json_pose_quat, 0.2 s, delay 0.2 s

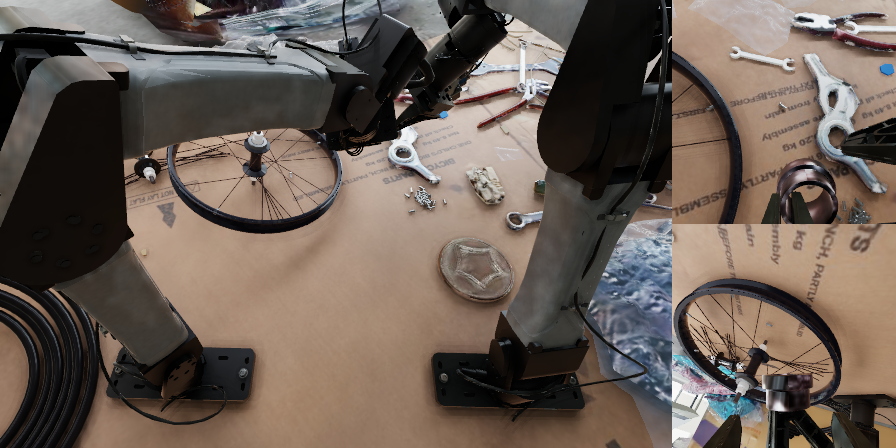R 378 -67 158, -5 63 -78, -84 -45 -31, 53. L 363 -24 142, 67 -8 -74, 8 -98 18, 8. Camera -83 5 549, 53 2 -85, 2 -100 -1
{"right": {"position": [0.378, -0.067, 0.158], "rotation": [0.281, -0.832, 0.443, 0.177], "gripper": 0.053}, "left": {"position": [0.363, -0.024, 0.142], "rotation": [0.070, 0.930, 0.069, 0.355], "gripper": 0.008}}

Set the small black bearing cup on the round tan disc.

{"right": {"position": [0.375, -0.057, 0.146], "rotation": [0.283, -0.832, 0.442, 0.180], "gripper": 0.052}, "left": {"rotation": [0.071, 0.930, 0.069, 0.354], "gripper": 0.003}}
